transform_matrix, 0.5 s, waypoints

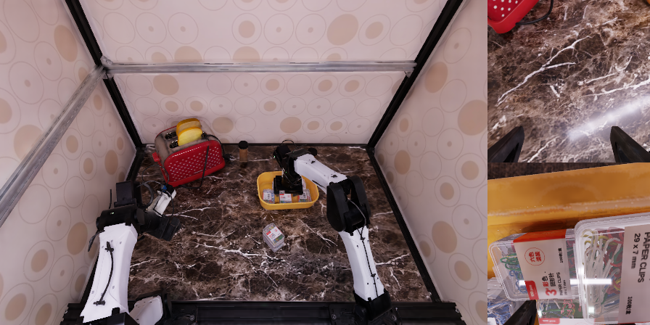R 442 -118 29, 9 -1 -100, -3 -100 0, 62. L 243 306 173, 44 -22 -87, -43 -91 1, 87. Camera -123 64 895, 65 -1 -76, 0 -100 0
right matrix: 0.995 -0.032 0.093 0.442 -0.032 -0.999 -0.007 -0.118 0.093 0.004 -0.996 0.029; gripper: 0.062
left matrix: 0.789 -0.425 0.443 0.243 -0.366 -0.905 -0.216 0.306 0.493 0.008 -0.870 0.173; gripper: 0.087

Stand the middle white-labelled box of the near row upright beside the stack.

right matrix: 0.995 -0.035 0.095 0.439 -0.034 -0.999 -0.011 -0.117 0.096 0.007 -0.995 0.024
left matrix: 0.789 -0.422 0.446 0.243 -0.365 -0.907 -0.212 0.306 0.494 0.004 -0.870 0.173; gripper: 0.088
